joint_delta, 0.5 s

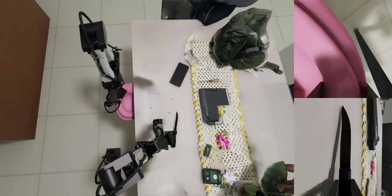R joints 25 104 24 50 -1 -75, 354 -139 29, 77 39 -51, 56 -2 83, 17. L joints -82 93 26 -25 -3 43, 33 137 -54, 6 4 -100, -81 58 -2, 52. Camera 197 -149 897, 2 25 -97, 100 -6 0

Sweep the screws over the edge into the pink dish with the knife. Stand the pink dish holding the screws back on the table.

R501498502519502505483 L500486506547482507461
